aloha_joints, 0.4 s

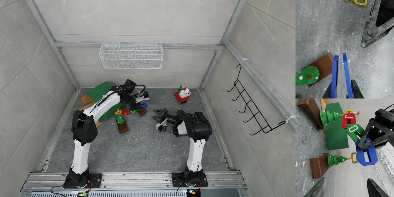R joints 6 118 38 80 -62 -81, 380 -111 115, 36 93 0, 14 -6 99, 62. L joints -31 122 114 -56 23 39, 407 -15 159, 15 -55 -82, -97 -26 0, 25. Camera -124 -42 876, 65 -2 -76, -1 -100 2
[-0.539, 2.131, 1.996, -0.974, 0.402, 0.676, 0.27, 0.111, 2.061, 0.670, 1.404, -1.088, -1.408, 0.66]

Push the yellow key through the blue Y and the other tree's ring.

[-0.527, 2.149, 1.949, -0.843, 0.272, 0.426, 0.13, 0.065, 2.015, 0.546, 1.522, -0.900, -1.121, 0.66]
